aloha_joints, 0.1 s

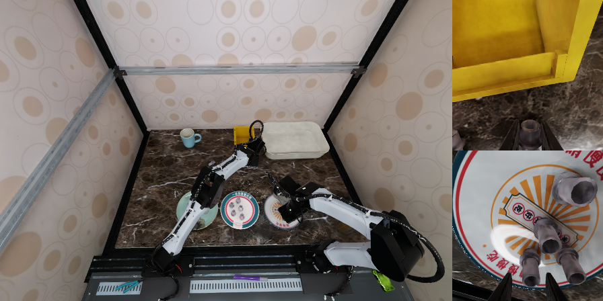R joints 33 76 43 -54 1 5, 174 -198 50, 3 2 -100, 45 -89 0, 33. L joints -39 152 134 -44 -14 -25, 496 -60 22, 50 -11 -86, -20 -98 1, 21. Camera -107 76 877, 62 -1 -78, -2 -100 0
[-0.685, 2.649, 2.330, -0.775, -0.239, -0.435, 0.23, 0.575, 1.334, 0.744, -0.947, 0.011, 0.085, 0.36]

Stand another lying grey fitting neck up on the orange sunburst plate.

[-0.685, 2.652, 2.326, -0.773, -0.240, -0.434, 0.16, 0.574, 1.287, 0.730, -0.948, 0.009, 0.084, 0.36]
